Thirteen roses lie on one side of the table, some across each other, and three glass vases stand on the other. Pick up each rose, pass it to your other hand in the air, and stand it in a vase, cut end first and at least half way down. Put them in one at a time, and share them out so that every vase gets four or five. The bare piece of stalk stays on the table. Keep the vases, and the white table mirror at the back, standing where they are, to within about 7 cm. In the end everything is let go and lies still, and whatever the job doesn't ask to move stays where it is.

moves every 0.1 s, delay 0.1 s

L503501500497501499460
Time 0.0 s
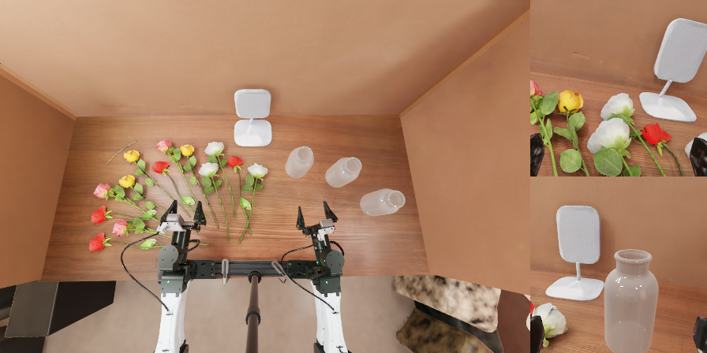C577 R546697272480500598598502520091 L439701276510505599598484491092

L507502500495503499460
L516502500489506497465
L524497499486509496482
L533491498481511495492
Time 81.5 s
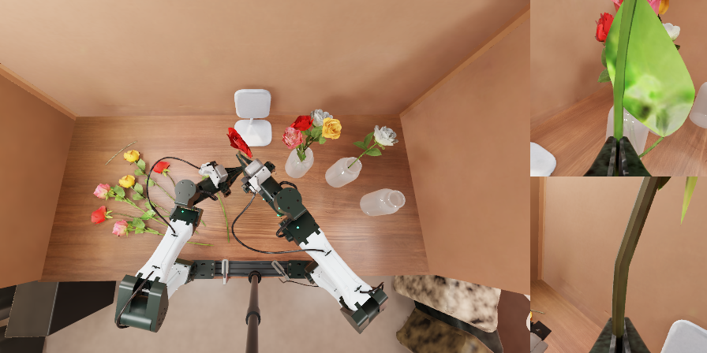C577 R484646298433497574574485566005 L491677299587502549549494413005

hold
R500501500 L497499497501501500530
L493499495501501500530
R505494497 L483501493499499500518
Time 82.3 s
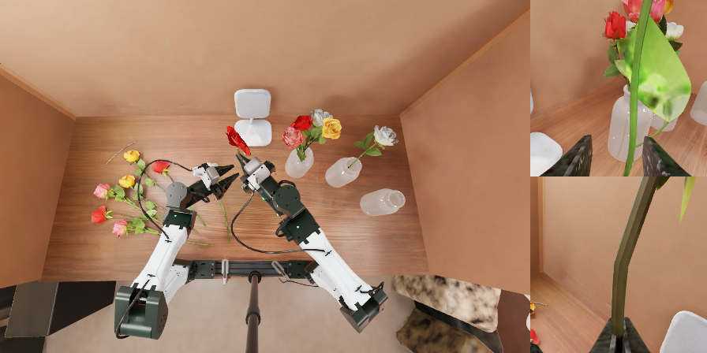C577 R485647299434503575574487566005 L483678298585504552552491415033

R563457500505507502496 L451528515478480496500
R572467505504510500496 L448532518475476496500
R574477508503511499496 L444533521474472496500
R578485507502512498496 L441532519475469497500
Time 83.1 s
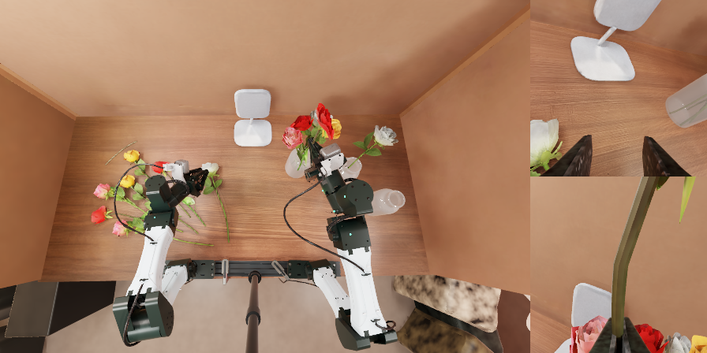C577 R535638307463506593592488537005 L451702304554542573581450469033

R575486476502513496496 L435531494474467500500
R572487469501513496496 L437530485474467501500
R569488464501514496496 L438528479474468501500
R560489462501513497496 L442526471473468502500
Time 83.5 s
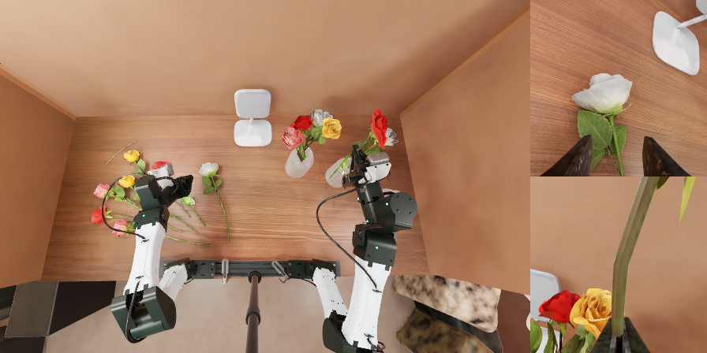C577 R564637302485509598598488516005 L433715298532566568583446513033

R553490463501512497496 L444524466473469502500
R541491476501509497496 L448520459472469503500
R533493488501507496496 L450518453471470503500
R522496510501503497496 L455513448471471504500
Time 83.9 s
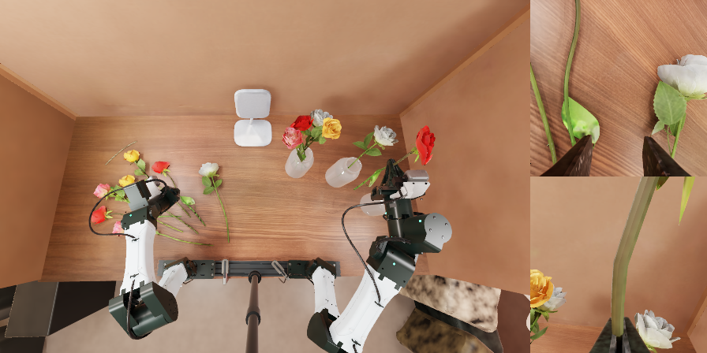C577 R585635293504510599599488497005 L419724284516587547573458553033

R517501527500501498496 L459510444471472504500
R510506541 L466505448473475505500
R503507547 L471501452476479505500
R498505543 L476499463481484505500
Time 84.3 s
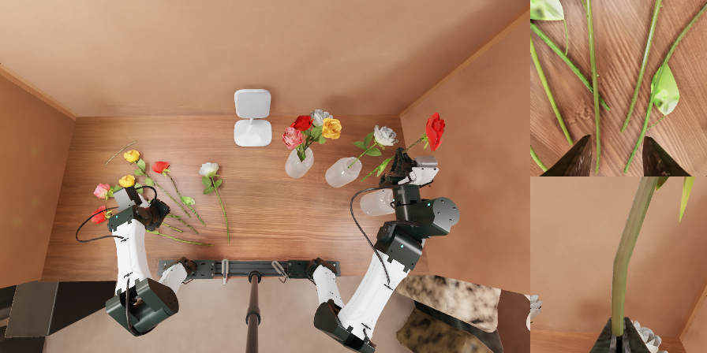C577 R591636304505510599599487496005 L411727265507598519556480580033

R498504537501502498496 L479498471485487505500
R499501526501503498496 L484498483490491504500
R499500519501503499496 L487499490494494504500
R500497508 L489499495497495504500
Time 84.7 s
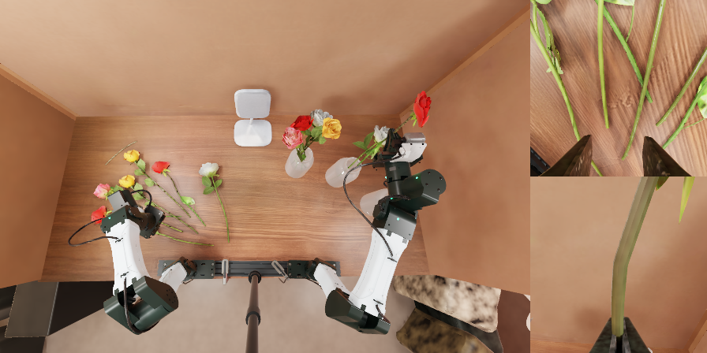C577 R590640318505511599599487497005 L407727256504600506548492587033

R501495501 L490499496497496503500
R501493497 L490499496497496503500
R501493497 L491499496498497503500
R500494497 L493499497498498502500
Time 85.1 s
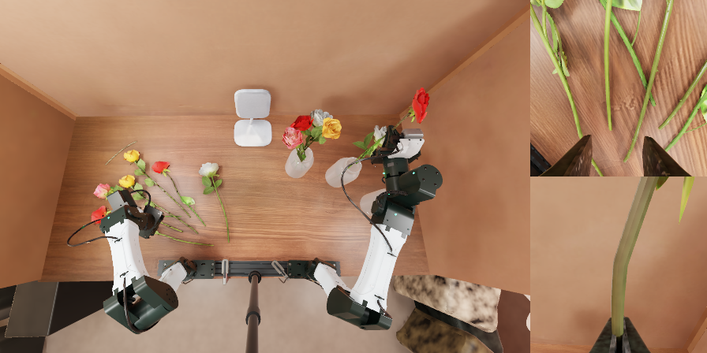C577 R590640320506511599599487495005 L406727256503600505546494588033

R499494497 L496500498
R499495497 L497500499
R500495497
R500496497
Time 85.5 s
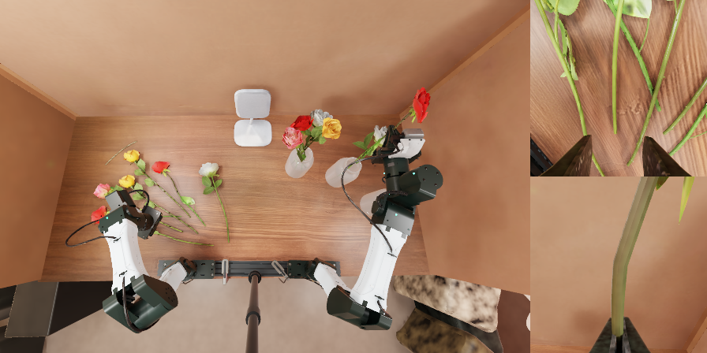C577 R590640320507510599599487495005 L404727255501600504545496589033

R499496498
R500496498
R500497498
R499498498
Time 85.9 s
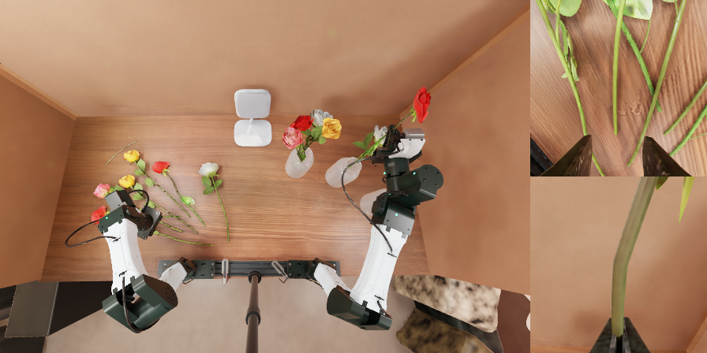C577 R590639319507510599599486495005 L404727255501600504545496589033

R500499498
R500499498
R500499498
hold
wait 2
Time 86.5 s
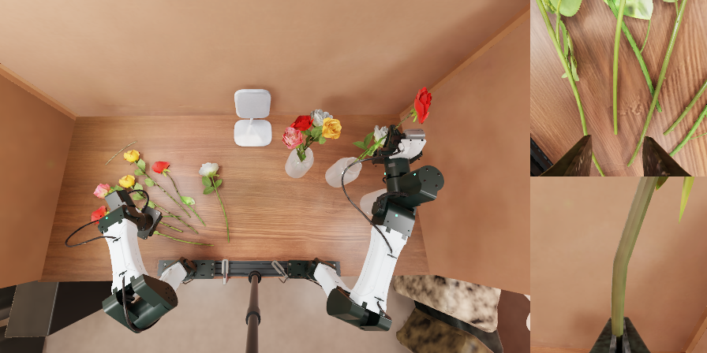C577 R590638319507509599599486495005 L404727255501600504545496589033

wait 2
R499504500 L501503500
R500506500 L500505500
R500514500 L500512499
R500523501 L500519498
R500538502496500501496 L502529496
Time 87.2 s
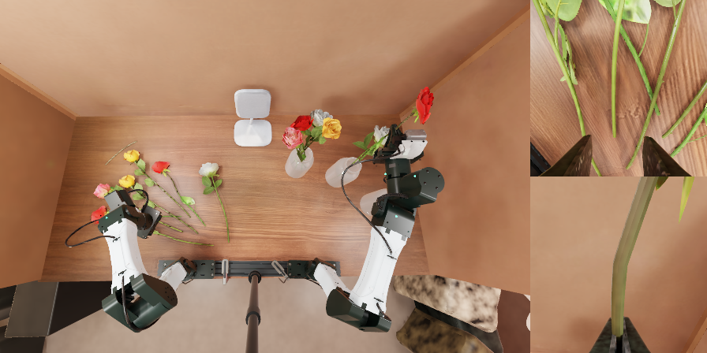C577 R590637318507506600599485494005 L403728256500600505545495589033

R500547504495500501496 L505536492497500498500
R500555504494500501496 L506538490497500498500
R500558504493500501496 L507538489497500498500
R500562504493500501496 L507536490497500498500
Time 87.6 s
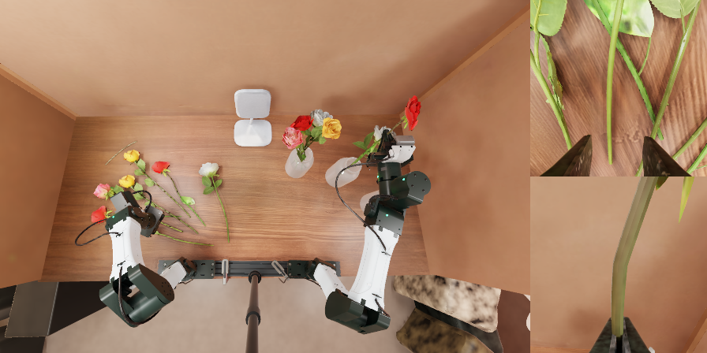C577 R590647319507506600599484494005 L402737257499600506544495589033

R500564503493500501496 L508534490497500497500
R500569501492500502496 L508530490497500497500
R500574500491500502496 L508527489497500498500
R499575499490500502496 L508521490497500498500
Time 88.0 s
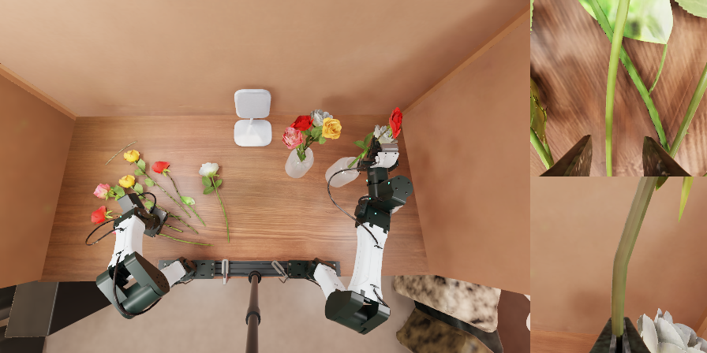C577 R589662319507508599598483495005 L402746257500600506544495590034

R500576499490500502496 L508518490497500498500
R500574498489500502496 L507514491
R501570497489500502496 L507512491
R501558496491500502496 L507509491
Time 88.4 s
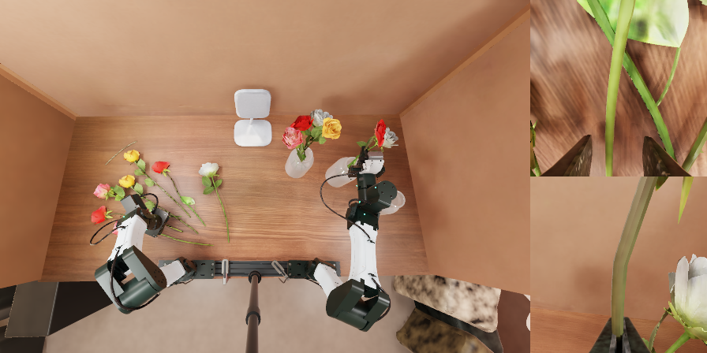C577 R588679319507512599598482496005 L402750256500600505544495590034

R502549496492500502496 L507508491
R501541497492500503522 L507508492
R501535497493500503522 L507508491
R500530497494500503514 L506506493
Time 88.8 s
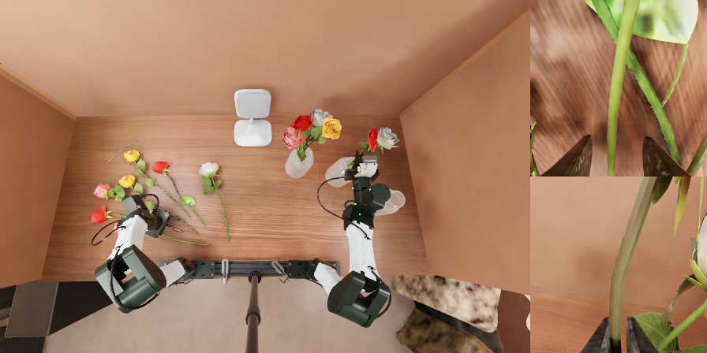C577 R589686318507514599598481496018 L403751255501600504544496590034

R500528496493500503500 L503503497
R501527493493500503500 L501501499500500500467
R501525489493500503500 L500500500500500500466
R500523480494500503500 L501500500500500500490
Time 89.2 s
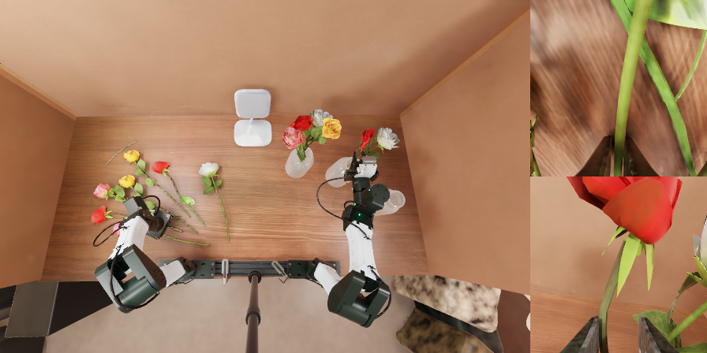C577 R589688317508515599598482495026 L404752254501600503544496590007

R498517473495499502500
R496512465496499502500 L500499499
R495511461496498502500 L500498499
R489512460496497502500 L500492500
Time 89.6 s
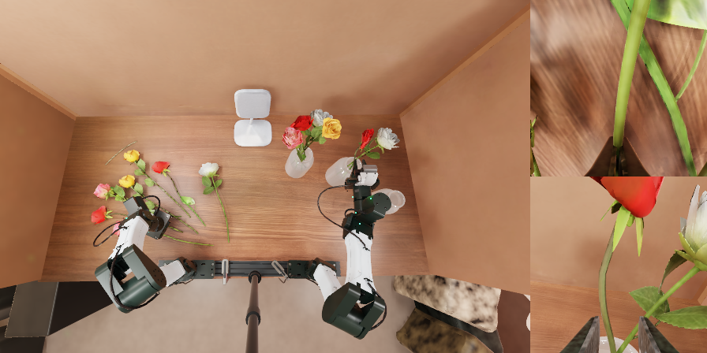C577 R589688309509516598598482494026 L404752254501600503544496590004

R483512460497496502500 L500485501
R474513462497495502524 L499473505502501501497
R469514464497495503524 L496463512505502502497
R464516468497494503512 L493457526511506505497
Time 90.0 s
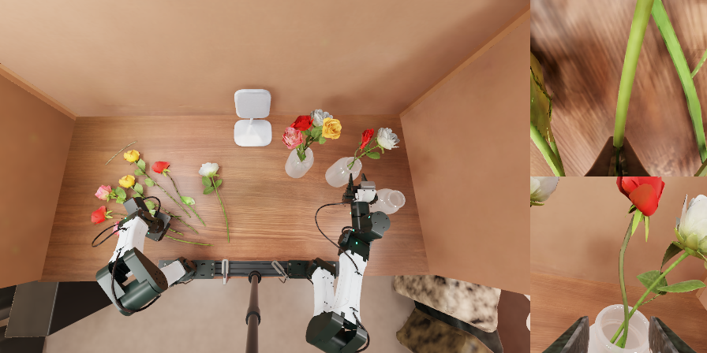C577 R584685295507515599598481496043 L406749251504600499544499590004

R461517471497493504500 L493456538515509507497
R460517477496492505500 L500461551520516508497
R462515483495492506500 L507466559523522508497
R464509491494491507500 L516470568527527508497
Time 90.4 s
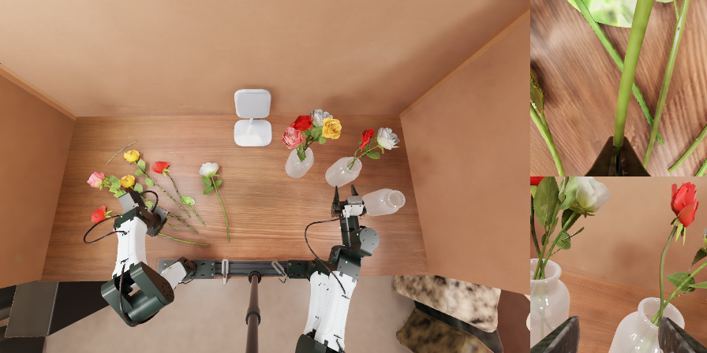C577 R570684285498513599598481505049 L405739260498599510552492585004

R466504496494491507500 L522470574530530509497
R466494503494491507500 L532468572530532508497
R465478506496490507500 L541467565528532507497
R464470507497490507500 L550466556527533505497
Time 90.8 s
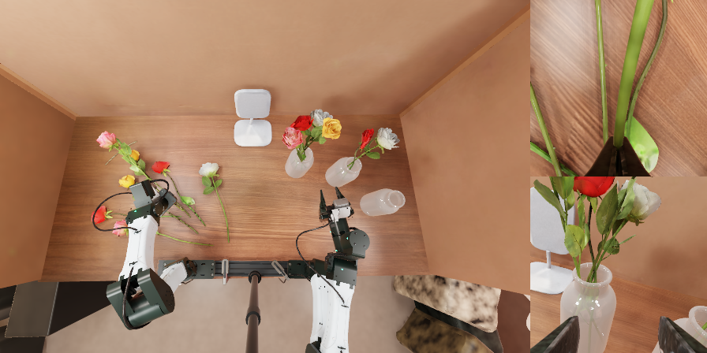C577 R556682283483516597597486519049 L411732284495591542576476561004

R464474506495490508500 L555466550526533505497
R463477504494490507500 L561463542526534505497
R463477503493490507500 L565460537527534505497
R463477501493490506500 L570456529528534505497
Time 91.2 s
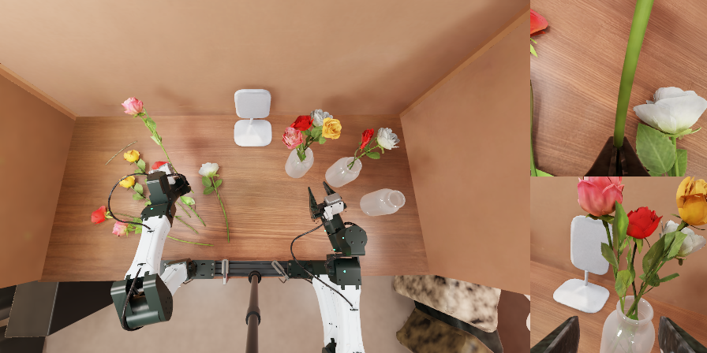C577 R542670283467515593593491535049 L428723303508574567592468524004

R462477500493490506500 L573454523528534505497
R462478497494490506500 L575452513527533504497
R461479495493490506500 L576451506528533504497
R462480492493490505500 L577448496529533503497
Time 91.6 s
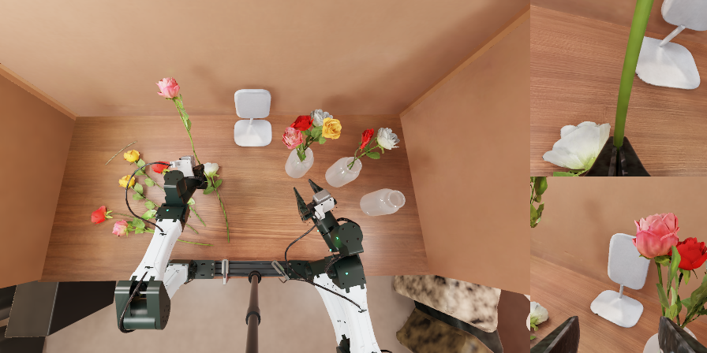C577 R528660281452516586587497549049 L451709312530550581594470483004

R462480492493490504500 L577448489529532503497
R464481490493490504500 L572450481528530503497
R466483490493491503500 L567452476527528503497
R472488491493493503500 L554459474523524502497
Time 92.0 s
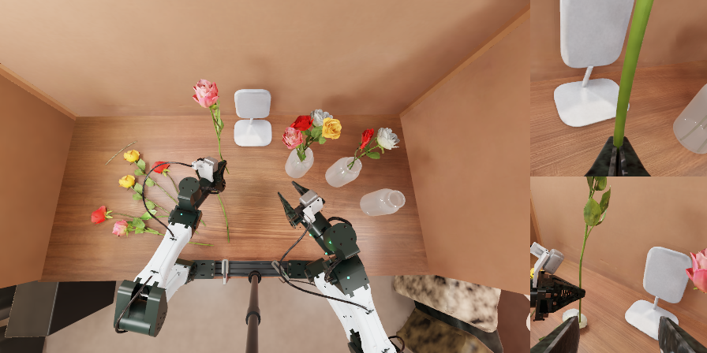C577 R515651276439517577579502562049 L475693310555525580583482448004

R477492493494495502500 L545465474519520502497
R484498497494498501500 L530475479514515501497
R489501501495499501500 L521480483511511501497
R494504504495501500500 L513485488507508501497
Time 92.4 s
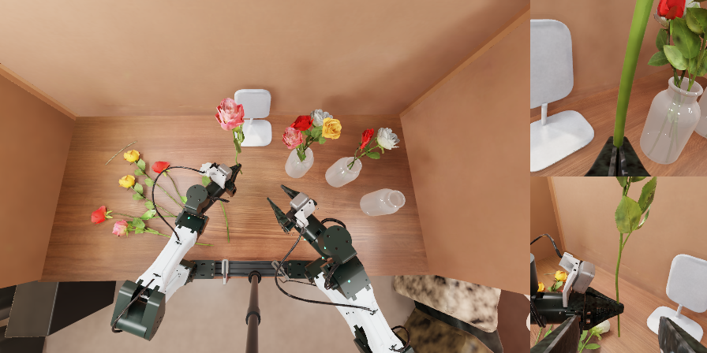C577 R508646272433517572573505568049 L487685304568512572573492432004

R496505504495501500500 L510487490505506501497
R496505504496501500500 L508487491505505501497
R497506504496501500500 L507487492505505500497
R497506504496501500500 L507487492505505500497
